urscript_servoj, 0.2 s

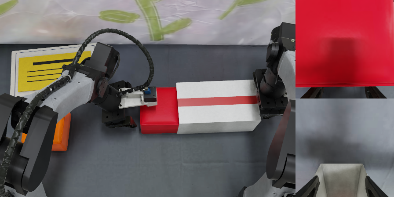R joints -15 98 66 -58 4 75, 284 -316 73, -1 -7 -100, -100 0 1, 74. L joints -23 105 59 -34 29 65, 282 20 38, -5 -50 -86, -100 3 4, 65. Camera -61 -6 954, 39 -2 -92, -4 -100 0
servoj([-0.2548, 1.7075, 1.1506, -1.0077, 0.0721, 1.3171]) # right
rq_move(52) # right
servoj([-0.4028, 1.8274, 1.0370, -0.6019, 0.5028, 1.1366]) # left
rq_move(78) # left

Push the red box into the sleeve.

servoj([-0.2545, 1.7072, 1.1499, -1.0012, 0.0836, 1.3185]) # right
rq_move(51) # right
servoj([-0.3997, 1.8140, 1.0347, -0.5950, 0.4831, 1.1422]) # left
rq_move(77) # left
